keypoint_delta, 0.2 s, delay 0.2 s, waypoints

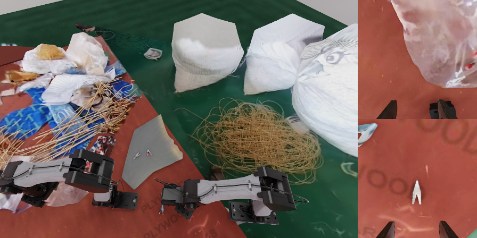R 53 869 134, 0 100 0, 56 0 83, 50. L -500 799 164, -12 99 -1, 32 5 95, 48. Camera 940, 2 83 56, 100 -2 0

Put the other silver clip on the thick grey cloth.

R509520492499499497506499503 L499502501502501503500500494
